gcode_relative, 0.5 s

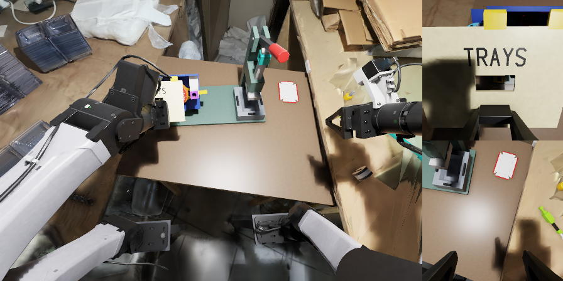R 240 -334 228, 52 8 -85, 16 -99 0, 77. L 314 145 169, 61 0 -80, 2 -100 1, 34. Camera 32 10 599, 41 -4 -91, -6 -100 1

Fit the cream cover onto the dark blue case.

T1 G91 G1 X0.0 Y0.0 Z0.0 A0.0 B0.0 C0.0 S76.9
T2 G91 G1 X-1.3 Y-5.2 Z-26.4 A0.1 B0.1 C-2.3 S0.0
